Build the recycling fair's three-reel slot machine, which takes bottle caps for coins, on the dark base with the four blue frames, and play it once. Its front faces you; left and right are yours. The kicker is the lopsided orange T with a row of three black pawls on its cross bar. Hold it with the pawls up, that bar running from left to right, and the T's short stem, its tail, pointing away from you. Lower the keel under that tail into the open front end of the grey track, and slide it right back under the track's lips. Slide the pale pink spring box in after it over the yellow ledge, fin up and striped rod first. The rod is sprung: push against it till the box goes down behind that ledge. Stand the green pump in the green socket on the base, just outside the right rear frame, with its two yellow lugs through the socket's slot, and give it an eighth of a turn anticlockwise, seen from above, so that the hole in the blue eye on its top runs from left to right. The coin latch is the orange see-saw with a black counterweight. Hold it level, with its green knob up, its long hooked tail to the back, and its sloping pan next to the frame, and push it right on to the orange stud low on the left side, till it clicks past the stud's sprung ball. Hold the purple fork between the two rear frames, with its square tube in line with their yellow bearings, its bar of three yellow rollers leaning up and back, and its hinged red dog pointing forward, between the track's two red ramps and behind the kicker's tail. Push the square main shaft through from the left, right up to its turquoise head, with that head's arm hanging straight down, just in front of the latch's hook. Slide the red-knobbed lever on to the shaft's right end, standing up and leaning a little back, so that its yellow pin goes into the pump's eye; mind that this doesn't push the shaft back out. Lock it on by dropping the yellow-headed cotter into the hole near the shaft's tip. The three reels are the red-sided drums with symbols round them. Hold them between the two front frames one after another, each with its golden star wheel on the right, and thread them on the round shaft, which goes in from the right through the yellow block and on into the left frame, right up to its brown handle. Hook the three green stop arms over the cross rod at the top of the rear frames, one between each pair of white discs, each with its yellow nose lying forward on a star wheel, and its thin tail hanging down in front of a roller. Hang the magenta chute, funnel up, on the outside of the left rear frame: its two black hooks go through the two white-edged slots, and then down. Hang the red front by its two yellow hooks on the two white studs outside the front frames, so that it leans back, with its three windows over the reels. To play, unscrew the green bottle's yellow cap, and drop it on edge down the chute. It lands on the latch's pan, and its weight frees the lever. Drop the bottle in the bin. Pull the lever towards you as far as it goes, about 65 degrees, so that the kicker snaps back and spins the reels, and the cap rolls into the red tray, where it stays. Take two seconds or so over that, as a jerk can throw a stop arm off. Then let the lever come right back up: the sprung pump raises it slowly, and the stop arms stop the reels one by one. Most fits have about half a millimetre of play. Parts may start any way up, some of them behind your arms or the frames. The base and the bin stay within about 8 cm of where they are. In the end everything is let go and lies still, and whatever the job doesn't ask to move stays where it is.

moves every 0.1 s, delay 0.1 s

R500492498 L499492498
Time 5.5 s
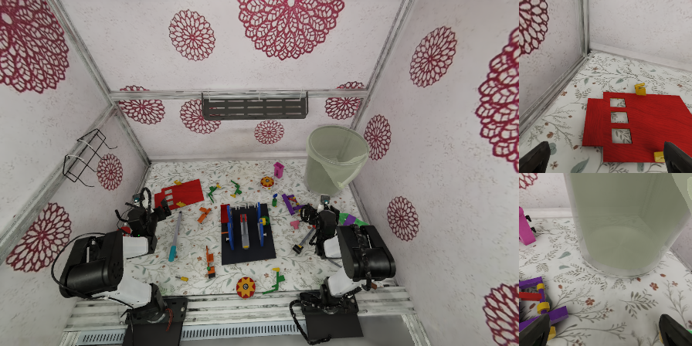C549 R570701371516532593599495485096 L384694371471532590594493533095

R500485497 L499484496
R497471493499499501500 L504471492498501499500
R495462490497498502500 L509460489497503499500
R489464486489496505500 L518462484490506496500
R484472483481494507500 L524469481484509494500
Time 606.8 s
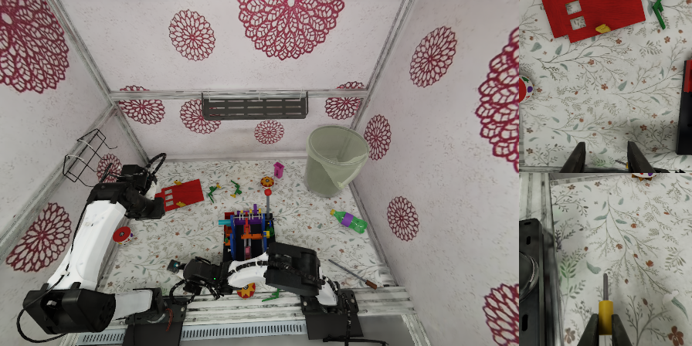C549 R431708299422560518522499598012 L409666342499595531600499506034

R506492503498502500490
R513483505496504500490
R525466511492509500490
R536456514488512500490
R545457515485515498490
R550465515483516496490
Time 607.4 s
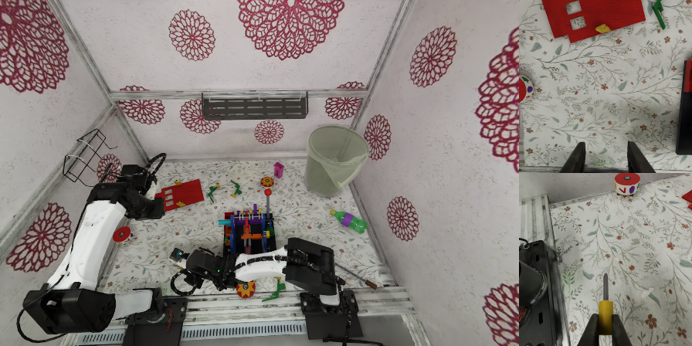C549 R436692303421557521530507595012 L409666342499595531600499506034

R552475514480517493490
R554481514479518491490
R552483514478518491490
R549478514478518493490
R545477513478518495490
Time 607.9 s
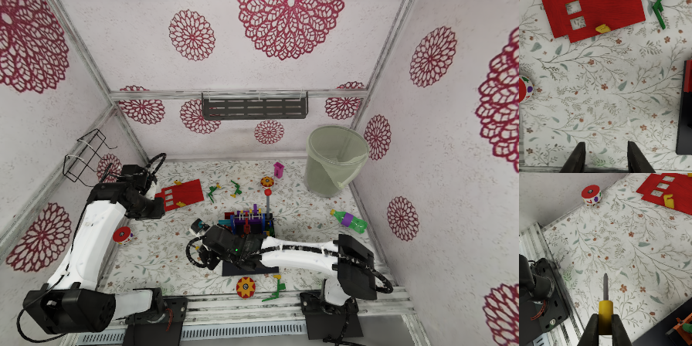C549 R453673312427563526551525582012 L409666342499595531600499506034

R544480512477518495490
R543486511477518494490
R541490510477518494490
R540493509477518495490
R539495508477518495490
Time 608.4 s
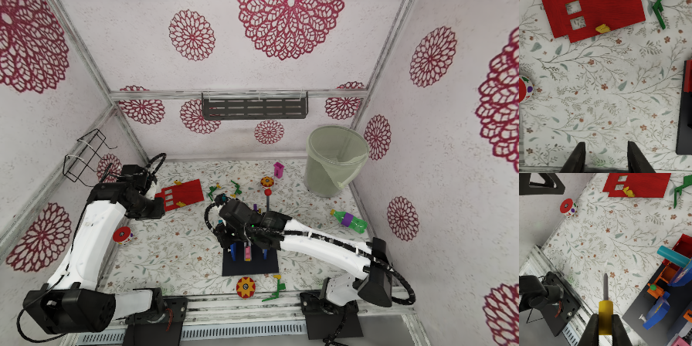C549 R468659321434569528569542559012 L409666342499595531600499506034

R537496508477518496490
R535497508477518496490
R534499508477518496490
R533501507476517496490
R531504507476517496490
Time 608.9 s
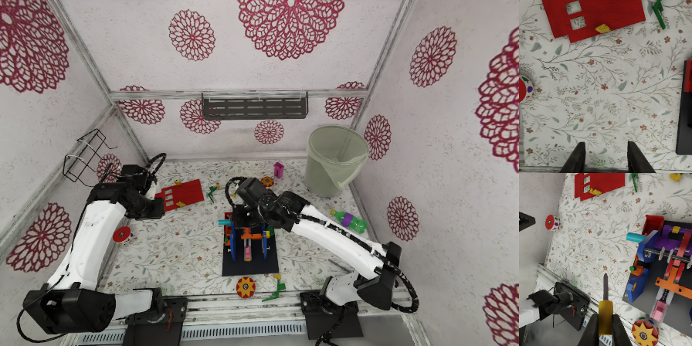C549 R483651329441577526581553525012 L409666342499595531600499506034

R530507507476517496490
R528512508475517496490
R527514508474517495490
R526514508474517496490
R525513507474516496490
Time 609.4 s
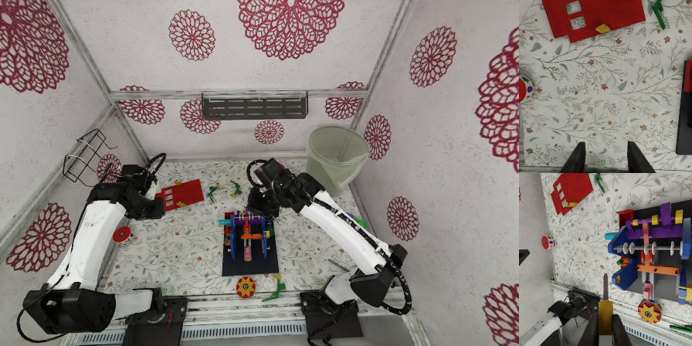C549 R494647336447582522583556492012 L409666342499595531600499506034

R525515507474516497490
R524516507474517497490
R523520506473517497490
R522521505473517497490
R521524505473517498490
